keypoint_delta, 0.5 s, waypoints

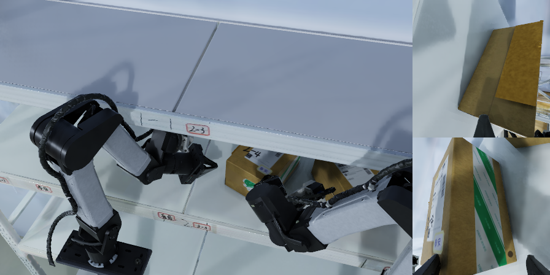R 172 749 553, 8 46 88, 45 77 -45, 86. L 20 761 653, 79 49 36, 52 -86 4, 0. Camera 828, 0 71 71, 100 0 0

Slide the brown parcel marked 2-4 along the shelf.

R503485477503503498492499501 L500500500500500500500500500
